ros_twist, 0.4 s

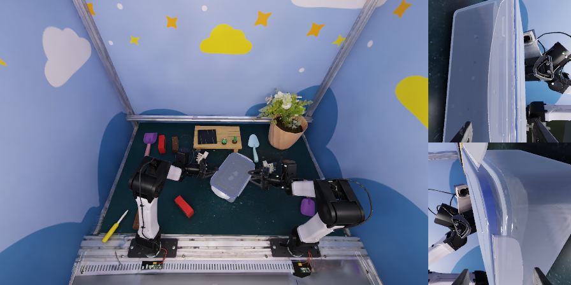R 305 -146 84, 33 89 -32, -19 -27 -94, 52. L 337 39 76, 2 -97 -22, -15 -23 96, 51. Camera -121 65 880, 63 -2 -78, -1 -100 2

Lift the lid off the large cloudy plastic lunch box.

right_twist: {linear: {x: -0.001, y: 0.000, z: -0.001}, angular: {x: 0.00, y: 0.01, z: 0.00}}
right_gripper: {position: 0.051}
left_twist: {linear: {x: 0.001, y: 0.000, z: 0.001}, angular: {x: 0.00, y: 0.00, z: 0.00}}
left_gripper: {position: 0.050}
